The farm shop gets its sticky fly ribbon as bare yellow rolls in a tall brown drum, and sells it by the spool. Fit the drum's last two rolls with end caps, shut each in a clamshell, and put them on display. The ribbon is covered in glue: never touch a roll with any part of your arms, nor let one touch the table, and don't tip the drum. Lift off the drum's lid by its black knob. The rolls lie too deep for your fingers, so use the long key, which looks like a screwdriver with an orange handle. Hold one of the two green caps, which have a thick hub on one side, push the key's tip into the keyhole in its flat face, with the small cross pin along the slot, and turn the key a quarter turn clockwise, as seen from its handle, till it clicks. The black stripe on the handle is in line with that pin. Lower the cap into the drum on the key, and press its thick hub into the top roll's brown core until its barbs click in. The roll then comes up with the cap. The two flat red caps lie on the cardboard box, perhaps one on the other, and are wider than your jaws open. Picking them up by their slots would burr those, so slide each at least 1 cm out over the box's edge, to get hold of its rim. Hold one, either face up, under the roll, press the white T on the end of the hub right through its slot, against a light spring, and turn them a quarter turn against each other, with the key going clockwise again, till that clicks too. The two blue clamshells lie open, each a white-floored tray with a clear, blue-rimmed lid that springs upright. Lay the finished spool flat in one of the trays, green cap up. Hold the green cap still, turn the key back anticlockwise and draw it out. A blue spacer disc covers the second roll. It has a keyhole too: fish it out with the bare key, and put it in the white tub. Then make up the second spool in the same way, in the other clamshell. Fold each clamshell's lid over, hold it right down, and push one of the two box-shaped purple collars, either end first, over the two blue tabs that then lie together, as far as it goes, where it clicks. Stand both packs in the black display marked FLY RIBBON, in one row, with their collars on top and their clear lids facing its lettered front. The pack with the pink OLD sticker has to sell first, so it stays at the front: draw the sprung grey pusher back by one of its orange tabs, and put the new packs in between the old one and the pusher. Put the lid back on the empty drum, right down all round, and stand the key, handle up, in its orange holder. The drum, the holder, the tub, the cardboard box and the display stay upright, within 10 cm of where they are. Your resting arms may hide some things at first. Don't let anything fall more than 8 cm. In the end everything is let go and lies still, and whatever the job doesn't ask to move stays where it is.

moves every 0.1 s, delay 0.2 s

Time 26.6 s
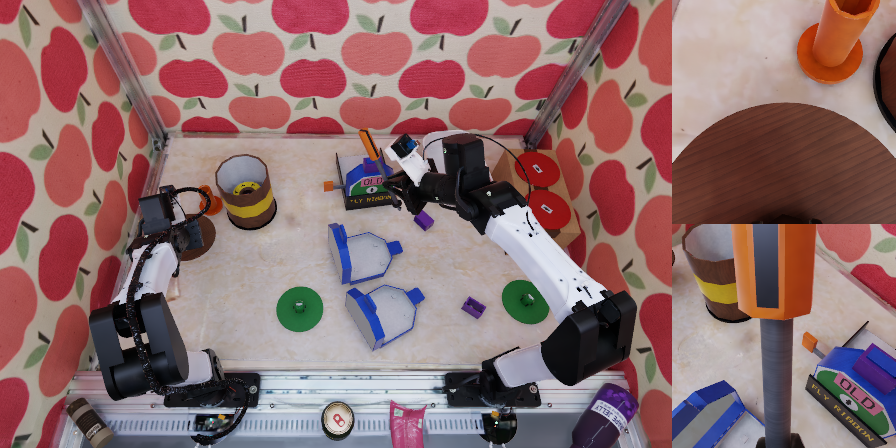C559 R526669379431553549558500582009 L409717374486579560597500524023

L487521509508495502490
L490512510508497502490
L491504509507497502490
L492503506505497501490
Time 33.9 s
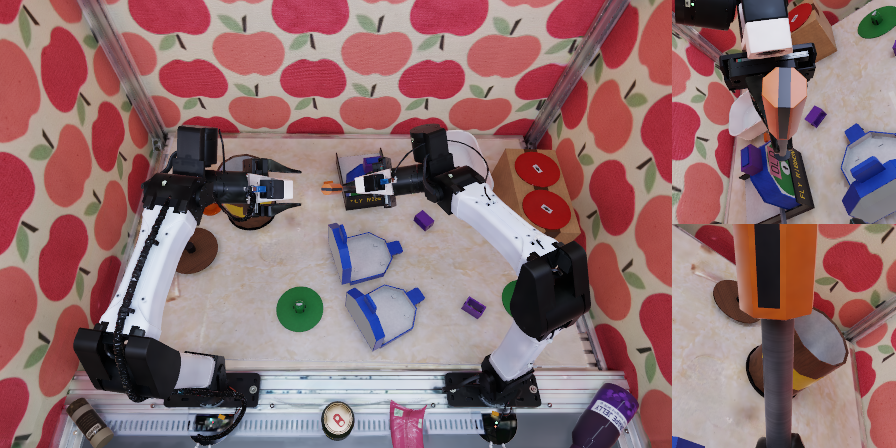C559 R504671375406534507486444582009 L483653362590536524498560420058

hold
hold
hold
L503503505499497502494
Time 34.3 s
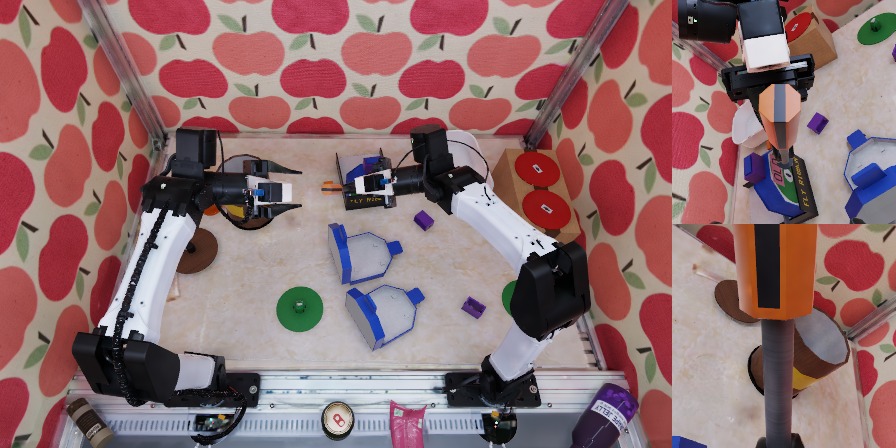C559 R505671375406534507486445582009 L483652361591534524497561421058

L507505510499494504494
L519508514499491507500
L526510518499488509500
L520510518499488508500
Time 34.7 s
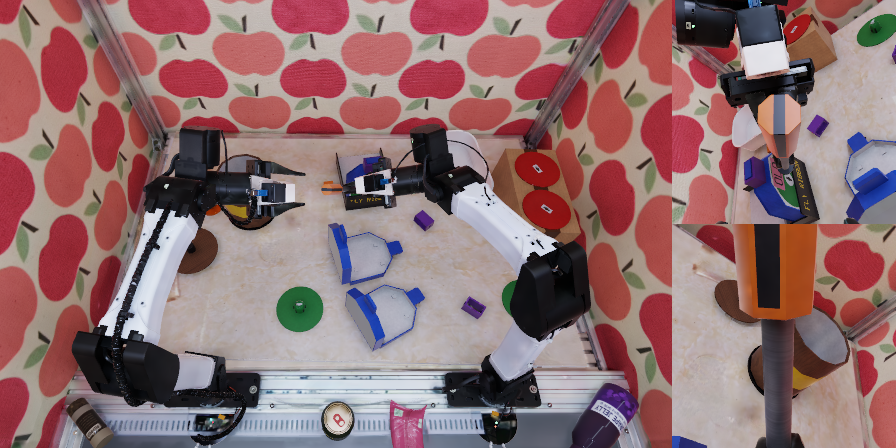C559 R505671375406534507486445582009 L486652361591535523496562421053

L516509519498488506500
L513509519498489504500
L515509517498491504500
L513508515499493503500
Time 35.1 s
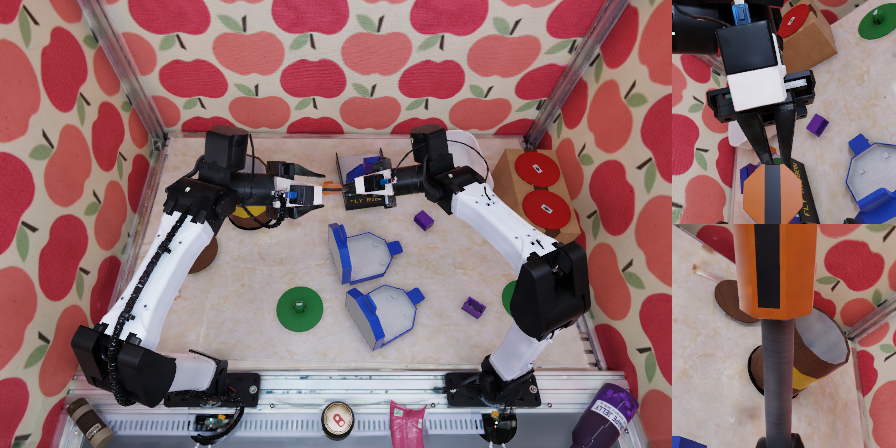C559 R505671375406534507486445582009 L494653361588540526496562422053

L510507514499493503500
L508505514499494502500
L508504512499495502500
L508503512500495501500
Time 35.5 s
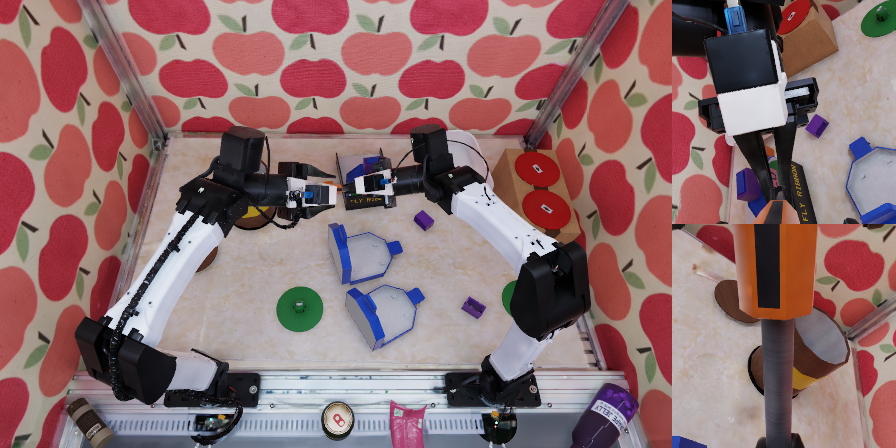C559 R505671375406534507486445582009 L499654361587542527496561421053

L506502512500495501500
L506501511501496501500
L506503510500496501500
L504503511500496502500
